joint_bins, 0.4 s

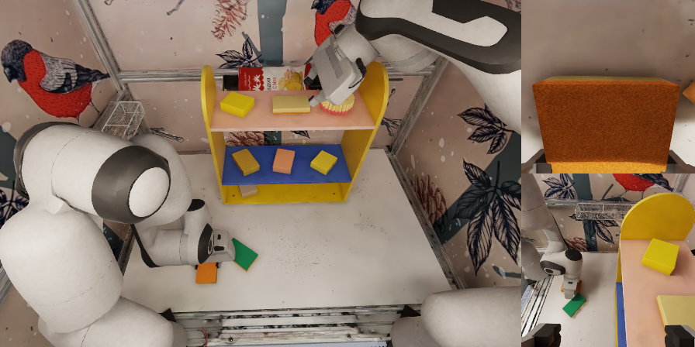R joints -52 -11 23 -107 44 107 -34, 467 -53 548, 0 64 -77, 100 1 0, 76. L joints 35 15 -6 -167 -26 167 43, 236 265 18, -26 -1 -97, 4 -100 0, 61. Camera -88 73 894, 64 0 -77, -1 -100 -1

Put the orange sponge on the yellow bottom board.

128 128 128 128 128 128 128 255 124 119 133 126 133 121 124 183
